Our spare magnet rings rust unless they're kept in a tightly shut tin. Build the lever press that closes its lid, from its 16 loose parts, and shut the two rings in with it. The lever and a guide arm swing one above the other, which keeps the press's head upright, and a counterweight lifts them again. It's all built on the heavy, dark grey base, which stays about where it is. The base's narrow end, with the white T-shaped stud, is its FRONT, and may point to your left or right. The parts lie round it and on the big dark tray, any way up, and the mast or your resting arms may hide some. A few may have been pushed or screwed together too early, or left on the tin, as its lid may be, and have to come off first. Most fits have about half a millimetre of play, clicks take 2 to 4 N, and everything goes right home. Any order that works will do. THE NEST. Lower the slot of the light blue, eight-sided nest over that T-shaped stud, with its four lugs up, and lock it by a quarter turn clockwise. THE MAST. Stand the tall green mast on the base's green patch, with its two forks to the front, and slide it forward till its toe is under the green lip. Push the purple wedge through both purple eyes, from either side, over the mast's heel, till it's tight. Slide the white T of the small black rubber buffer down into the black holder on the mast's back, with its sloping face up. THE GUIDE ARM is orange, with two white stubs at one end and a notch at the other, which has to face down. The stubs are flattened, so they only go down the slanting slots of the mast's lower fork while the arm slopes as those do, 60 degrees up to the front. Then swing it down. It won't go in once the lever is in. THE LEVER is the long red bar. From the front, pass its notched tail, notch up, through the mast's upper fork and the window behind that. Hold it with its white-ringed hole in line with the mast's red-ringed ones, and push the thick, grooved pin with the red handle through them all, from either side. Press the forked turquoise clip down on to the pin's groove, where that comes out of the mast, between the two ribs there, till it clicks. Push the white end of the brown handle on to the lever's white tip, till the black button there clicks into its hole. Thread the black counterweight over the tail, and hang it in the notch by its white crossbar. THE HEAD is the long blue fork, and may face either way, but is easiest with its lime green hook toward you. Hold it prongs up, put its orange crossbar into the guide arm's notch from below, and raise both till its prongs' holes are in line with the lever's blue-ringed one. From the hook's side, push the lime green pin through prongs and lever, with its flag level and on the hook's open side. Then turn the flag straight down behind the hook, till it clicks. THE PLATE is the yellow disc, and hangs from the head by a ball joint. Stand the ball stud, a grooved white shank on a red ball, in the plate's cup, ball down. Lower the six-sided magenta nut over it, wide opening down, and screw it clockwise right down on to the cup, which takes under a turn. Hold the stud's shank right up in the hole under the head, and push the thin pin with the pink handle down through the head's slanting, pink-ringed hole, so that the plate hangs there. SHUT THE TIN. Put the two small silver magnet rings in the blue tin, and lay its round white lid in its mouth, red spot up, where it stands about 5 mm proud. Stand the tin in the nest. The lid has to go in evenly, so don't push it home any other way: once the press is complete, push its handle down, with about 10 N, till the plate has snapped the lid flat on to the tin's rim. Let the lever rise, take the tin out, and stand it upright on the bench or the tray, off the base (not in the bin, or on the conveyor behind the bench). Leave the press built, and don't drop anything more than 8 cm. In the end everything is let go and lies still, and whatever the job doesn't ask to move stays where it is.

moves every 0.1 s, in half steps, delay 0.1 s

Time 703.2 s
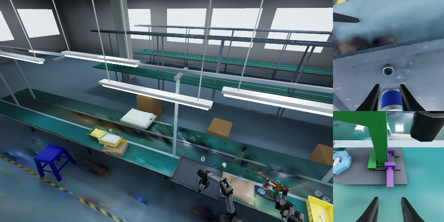C532 R793923463533557575592499460037 L601920506500600503419498559033

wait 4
L498504503
L498510503
L498514503
L498518503
L498522503502502501500
L498526503
L496530505
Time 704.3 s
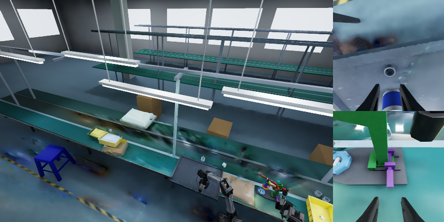C532 R793923463533557575592499460037 L601921505500600502419499559033

L496530509
L494530511
L494532508
L494534508
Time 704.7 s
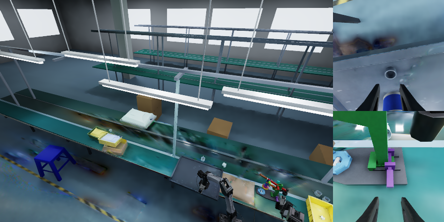C532 R793923463533557575592499460037 L601922505500600502419499559033

L497536508
L497538508501502498500
L497540508
L495542506
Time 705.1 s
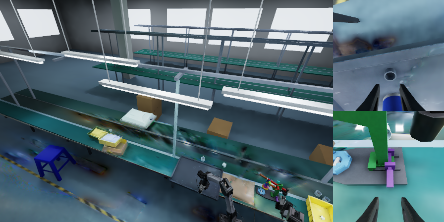C532 R793923463533557575592499460037 L601923505500600503419498559033

L496546505
L498546503
L498544503
L496540505
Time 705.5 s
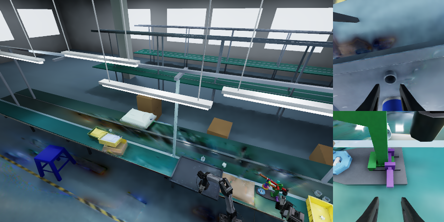C532 R793923463533557575592499460037 L601926505500600503419499559033

L496536505
L496532505
L498532503
L498532503
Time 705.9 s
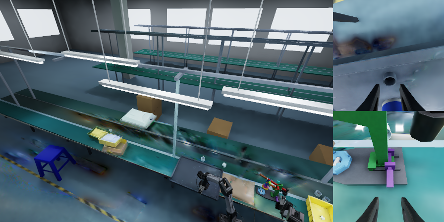C532 R793923463533557575592499460037 L601927506500600503419498559033

L499526502
L496514502
L496502502
hold
